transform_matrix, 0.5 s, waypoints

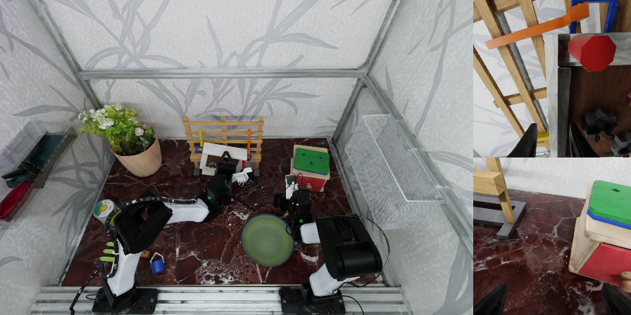R 383 -269 79, 91 4 -41, 9 -99 10, 92. L 457 -17 204, 100 -1 3, 3 26 -97, 31. Camera -111 -71 898, 63 1 -78, 0 -100 -1
right matrix: 0.398 0.091 0.913 0.383 0.131 -0.991 0.041 -0.269 0.908 0.103 -0.406 0.079; gripper: 0.092
left matrix: -0.006 0.032 0.999 0.457 -0.967 0.255 -0.014 -0.017 -0.256 -0.966 0.029 0.204; gripper: 0.031

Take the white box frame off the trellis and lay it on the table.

right matrix: 0.398 0.090 0.913 0.383 0.131 -0.991 0.041 -0.269 0.908 0.103 -0.406 0.079
left matrix: 0.000 0.032 1.000 0.459 -0.967 0.254 -0.008 -0.014 -0.254 -0.967 0.030 0.205; gripper: 0.000
